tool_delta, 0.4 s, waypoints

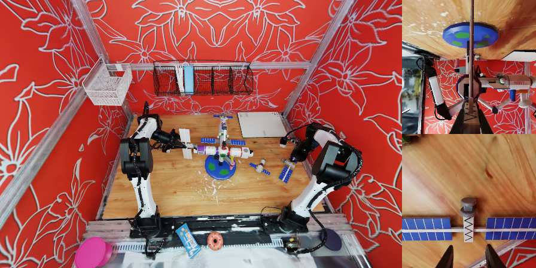R 529 791 483, -7 100 6, 63 -1 78, 37. L -82 690 496, 87 48 -9, 10 1 99, 16. Camera 863, 0 77 64, 100 -1 0

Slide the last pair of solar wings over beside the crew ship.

R500500500500500500501 L497495497499499499484
